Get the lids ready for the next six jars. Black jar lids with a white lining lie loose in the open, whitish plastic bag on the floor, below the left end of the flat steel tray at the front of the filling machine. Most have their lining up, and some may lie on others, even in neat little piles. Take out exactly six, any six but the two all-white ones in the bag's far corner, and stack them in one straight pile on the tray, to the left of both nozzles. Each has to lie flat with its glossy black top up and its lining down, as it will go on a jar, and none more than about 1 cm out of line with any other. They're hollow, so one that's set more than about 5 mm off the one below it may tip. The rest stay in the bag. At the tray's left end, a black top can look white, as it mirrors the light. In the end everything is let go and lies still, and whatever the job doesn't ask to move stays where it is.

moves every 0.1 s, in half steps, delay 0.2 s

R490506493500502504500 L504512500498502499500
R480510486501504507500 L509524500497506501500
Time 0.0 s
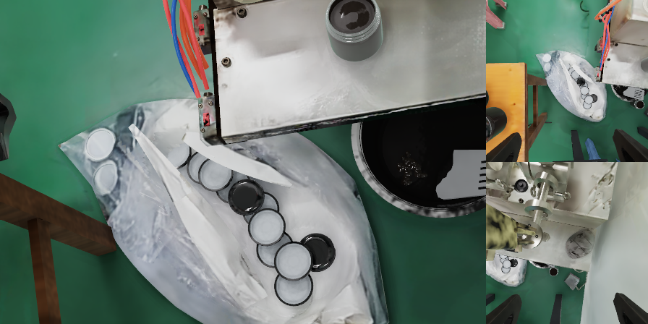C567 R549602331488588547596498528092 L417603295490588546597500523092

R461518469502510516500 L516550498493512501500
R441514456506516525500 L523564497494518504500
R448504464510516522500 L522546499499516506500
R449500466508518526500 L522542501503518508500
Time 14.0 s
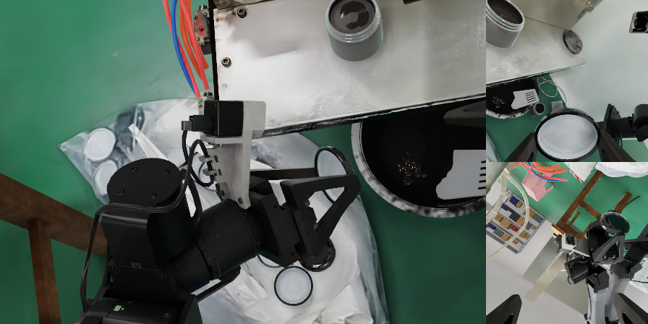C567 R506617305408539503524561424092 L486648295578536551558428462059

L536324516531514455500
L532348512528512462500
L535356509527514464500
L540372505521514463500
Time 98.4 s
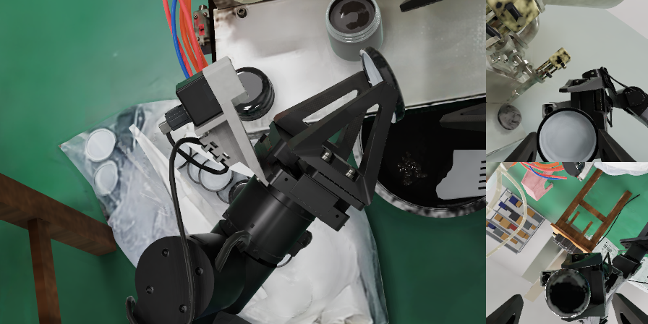C567 R505617303408539502524561424089 L497615301568476569528421445060

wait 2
R495498498
R489498495501500498500
R482496492
R474496490502500496500
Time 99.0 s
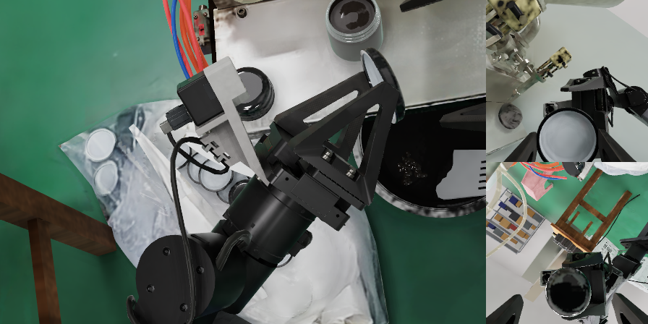C567 R505617303408539502524561424089 L497615301568476569528421445060

R475498493
R478502499
R481506503
R479508502501504498500
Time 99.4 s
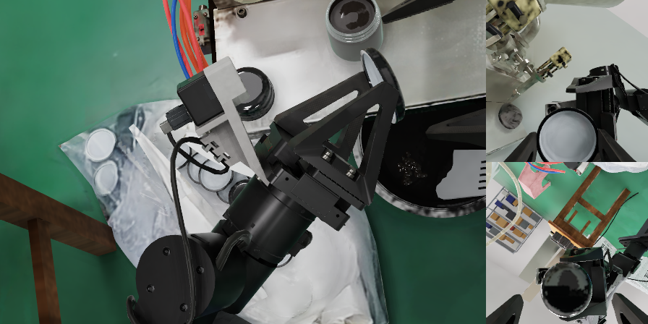C567 R501615301409541501526561425089 L497615301568476569528421445060

R480510500
R482508501
R485508504
R489508506
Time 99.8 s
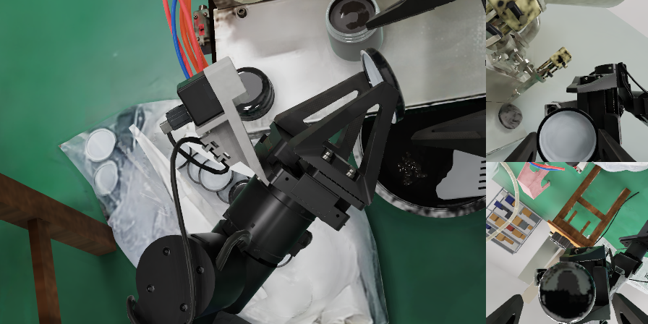C567 R499615299409541501527561425089 L497615301568476569528421445060

R493510506
R495510506
R496510505
R496508505
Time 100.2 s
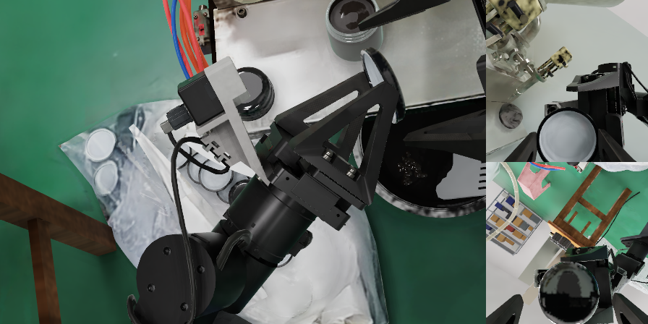C567 R498615300409542502526560425089 L497616301568477569528421446060

R496508505
R497506503
R497502503
hold
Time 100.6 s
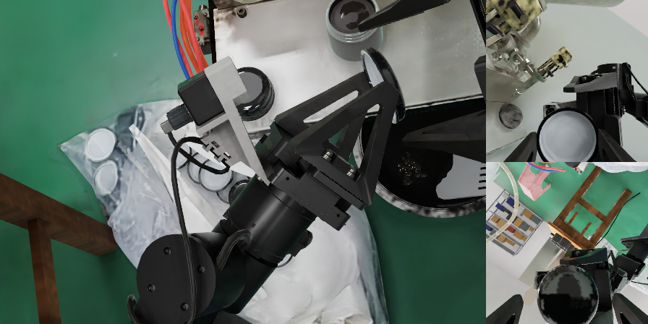C567 R498616300409542502526560425089 L497616301568477569528421446060

hold
hold
hold
hold
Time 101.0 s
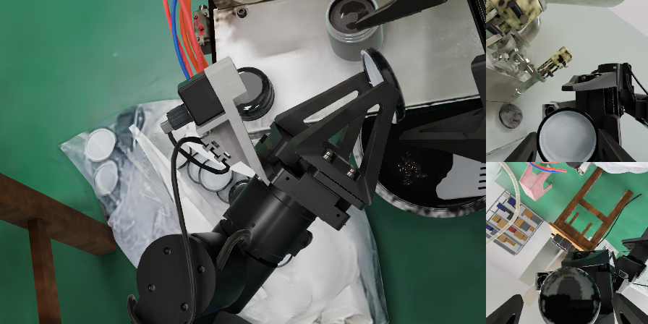C567 R497616300409541503525561425089 L497616301568477569528421446060

R501502498498500499494
R501502498498500499494
R501502498498500499488
R501502498498500499488
R501502498498500499488
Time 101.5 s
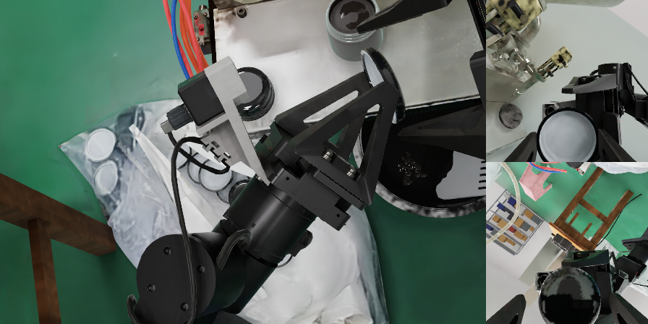C567 R497616300409541503525561425081 L497616301568477569528421446060

R501502498498500499488
R501502498498500499488
R501502498498500499488
R500500500500500500488
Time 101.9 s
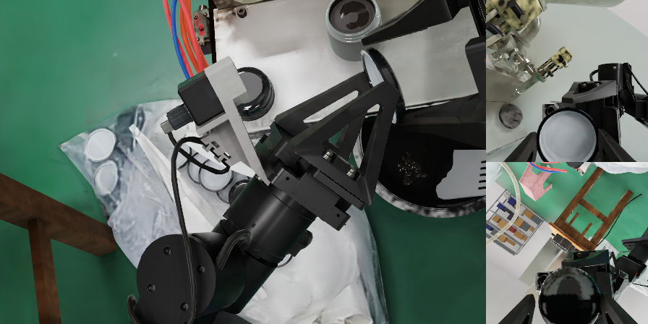C567 R497616300409542503525561425063 L497616301568477569528421446060

R500498500500500500488
R500500500500500500494
R500500500500500500494
R500500500500500500494 L501500498500500500517
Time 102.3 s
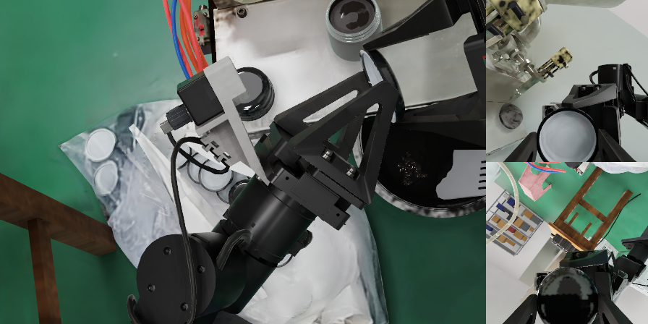C567 R497616300409542503526561425059 L497616301568477569528421446060

R500498500500500500504 L501500498500500500517
L498500499500500500511
hold
hold
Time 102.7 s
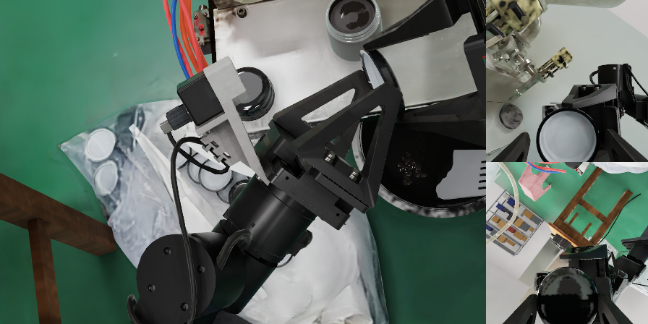C567 R497616300409542503526561425059 L497616301568477569528421446075

hold
R507500503 L494500495
R516500507501500498500 L485500493
R518502508508496493500 L467500485499502502500
R518500508517490486500 L451504478496504505500
R508498506529484480500 L444532492488508517500
R504504506536482474500 L450566508479516528500
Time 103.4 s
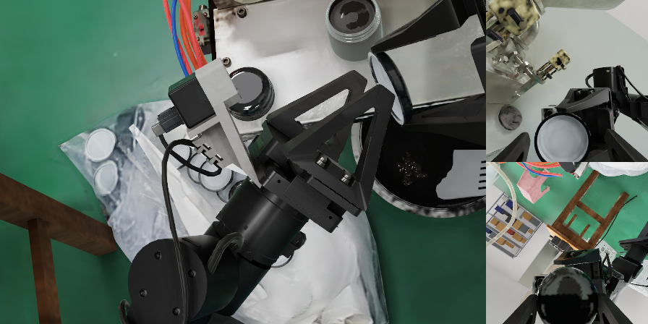C567 R499617300410544502528560425059 L494614300568475569528422444076

R504508506528486477500 L475578513472518527500
R497514503525486478500 L488590508472520529500
R493516506525488478500 L491588505478522530500
R487516505529486476500 L478594514481518533500
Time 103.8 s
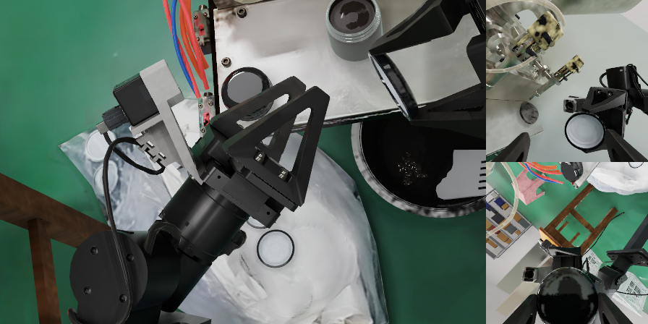C567 R499618300415552502539566435059 L484619302569485570535421449076

R491508509523490482500 L482568511487514525500
R490510513523492482500 L486560502491516525500
R487514514526492481500 L484562497493514525500
R479516512530488478500 L471580500490512531500
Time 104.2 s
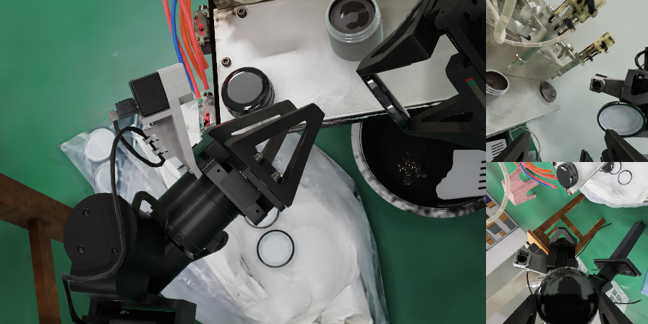C567 R498621299421561503550567445059 L481633304575503566542421456076

R484510517527492484500 L478564499491510525500
R482508525529492485500 L479566493491512525500
R479508528533492484500 L478570486490512526500
R471514526534488483500 L468586483487510529500
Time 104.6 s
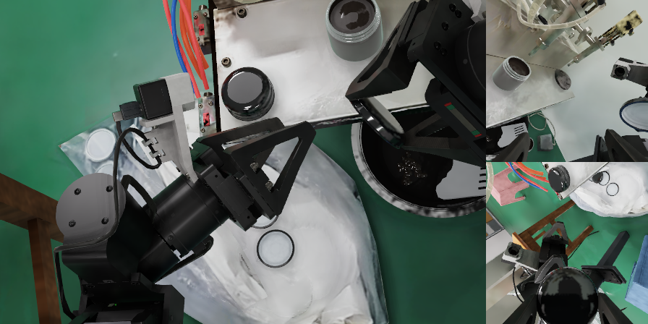C567 R496625297427568502560565453059 L477642304575514564550424458076

R474506528532492488500 L476568485489510524500
R475508531532492488500 L477570479487510523500
R473510532534492487500 L474572475489510524500
R467518529534488483500 L468584470486510527500
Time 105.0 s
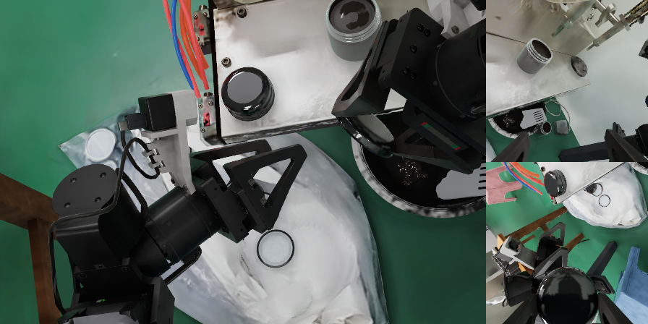C567 R493629297434575505569563464059 L472654302573529562560430461076

R473512530530492487500 L477568474488508521500
R473514530531492485500 L477566472488510521500
R471514531533492484500 L474568471489508524500
R465520528536488483500 L464582468486506527500
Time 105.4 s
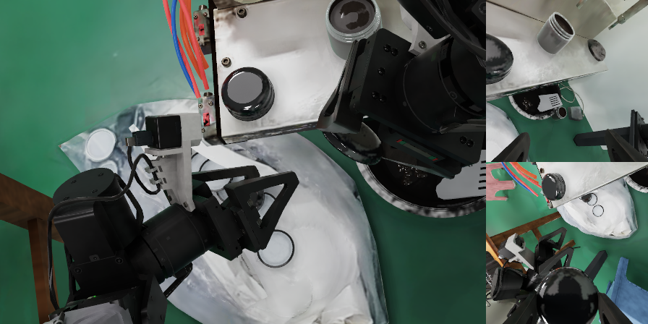C567 R490633297440580509576560474059 L467664299570540558567435464076

R473514532530492487500 L470564473487504523500
R473512532532494488500 L468568473488504526500
R471518531533492484500 L466572474488504527500
R464526526534488483500 L459586470484502530500
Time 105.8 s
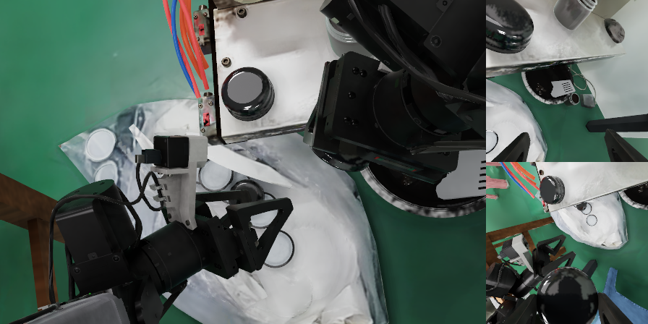C567 R487637297447584514582554485059 L463674295566551555574442465076

R472520529528492486500 L468568474487502523500
R473518532531492485500 L466566478488502526500
R471520531532492484500 L462570478488500527500
R464528526535488481500 L456582476486500531500
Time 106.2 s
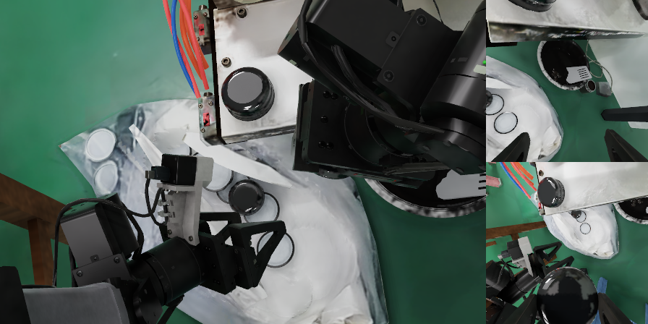C567 R484642297453586518587548494059 L458684292560561551580448469076

R468518527528492486500 L463562485491500525500
R462520531533490484500 L460562491494500528500
R455526532540488479500 L456566495493500530500
R456520529534488483500 L462556496494500524500
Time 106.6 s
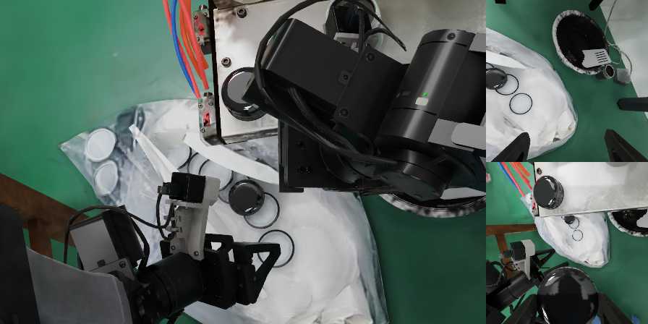C567 R481648297461589525592539505059 L453696288551573546586457472076

R449520534538488480500 L461556498494498524500
R445520543542486480500 L459558499495498526500
R432528553546482475500 L460564495491498525500
R435532556545482472500 L463558494490498522500
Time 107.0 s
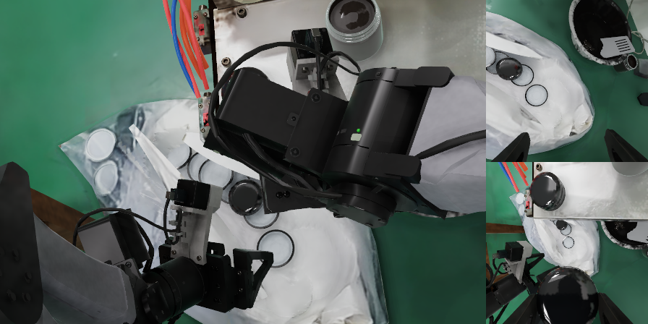C567 R476654298470590532595527516059 L449704287543579543590465474076

R448518558539488478500 L468540499494498517500
R458506560533490484500 L475532497495498515500
R467500558529492489500 L482526492495498511500
R471504555526492490500 L485526489492498507500
